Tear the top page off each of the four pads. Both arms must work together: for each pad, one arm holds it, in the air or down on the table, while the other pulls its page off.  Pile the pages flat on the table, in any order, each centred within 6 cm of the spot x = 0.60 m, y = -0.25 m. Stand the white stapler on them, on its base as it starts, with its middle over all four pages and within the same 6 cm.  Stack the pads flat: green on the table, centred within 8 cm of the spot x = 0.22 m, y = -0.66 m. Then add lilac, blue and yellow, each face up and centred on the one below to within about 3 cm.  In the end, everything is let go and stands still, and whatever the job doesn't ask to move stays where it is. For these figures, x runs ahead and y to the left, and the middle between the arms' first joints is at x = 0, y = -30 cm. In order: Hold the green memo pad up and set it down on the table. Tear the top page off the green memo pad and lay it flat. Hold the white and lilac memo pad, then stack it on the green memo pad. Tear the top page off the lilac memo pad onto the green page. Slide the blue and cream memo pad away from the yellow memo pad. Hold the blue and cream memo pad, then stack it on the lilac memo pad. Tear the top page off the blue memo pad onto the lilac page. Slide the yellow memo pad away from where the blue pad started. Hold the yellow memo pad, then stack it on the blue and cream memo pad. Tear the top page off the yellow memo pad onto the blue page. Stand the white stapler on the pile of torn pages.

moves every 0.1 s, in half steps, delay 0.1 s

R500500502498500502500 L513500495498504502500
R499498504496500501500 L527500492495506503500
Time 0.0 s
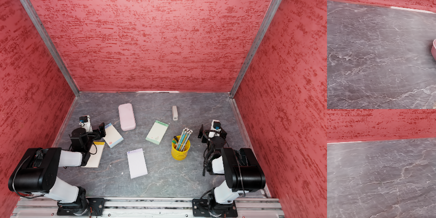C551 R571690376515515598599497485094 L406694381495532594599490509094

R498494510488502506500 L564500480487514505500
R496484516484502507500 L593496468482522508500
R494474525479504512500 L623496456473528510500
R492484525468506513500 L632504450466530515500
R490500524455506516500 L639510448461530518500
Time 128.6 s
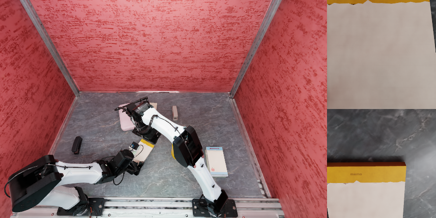C551 R483697359506600502587496452093 L468715339536573558586498449092

R491504512 L494490507506498499500
R493506511 L495490505506498499500
R493506511 L495492505506498499500
R493508511 L497494503
R493508511 L497498503
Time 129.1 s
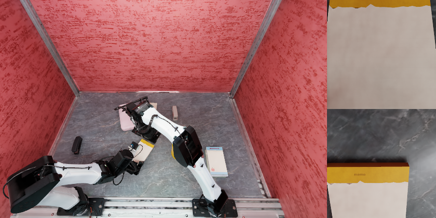C551 R482696359505600503587497452093 L467714340536572559587498450092

R493508511 L497498503
R494508509 L497498503
R494510509 L498498502
R496508507
R496506507 L498500502
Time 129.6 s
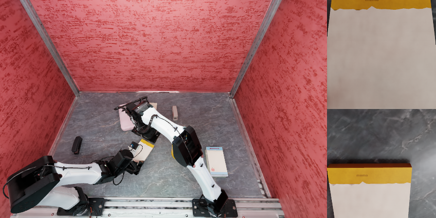C551 R482697359505600503587497451093 L467714340536572559587498450092

R496506507 L498498502
R496506507
R499506506
R499506506
R497506505
R497506505
R497506505
R497506505
R497506505
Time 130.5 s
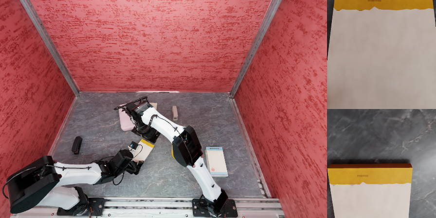C551 R482697359505600503587497451093 L467714340535572560587499451092

R497506505
R497502505
R497500503
R497498503
hold
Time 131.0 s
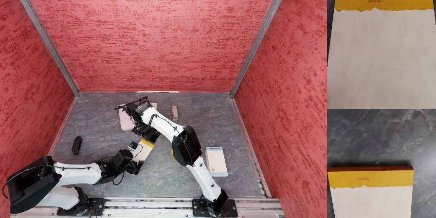C551 R482697360505600502587497450093 L467713340535572560587499451092

hold
R497506505502500502500 L498502498
R496512507503500505500 L499502496
R494532517505498507500 L496504491
R495548521506498508500 L496502489
R492554527508498510500 L497502493
R487554532512496511500
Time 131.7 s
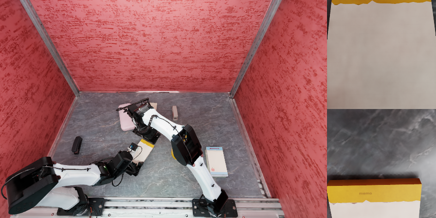C551 R482704362503600503586499449093 L467714338536572560586499449092

R486546526508496508500
R488540516505494505500
R492534506502496500500
R500534498
R503526497497496497500
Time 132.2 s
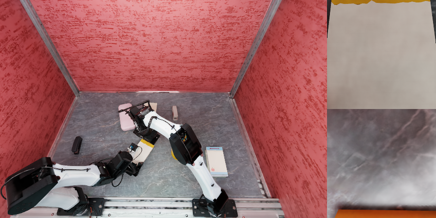C551 R480711365500600506586504449093 L466714338536571560586500449092

R505518495
R503512497
R503508497
R503508497
R503508497
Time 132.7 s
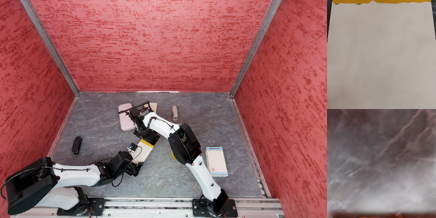C551 R480713365500600506586503449093 L466714338536571560587499450092

R503508497
R503508497
R503508497
R503506497
R502504498
R502504498
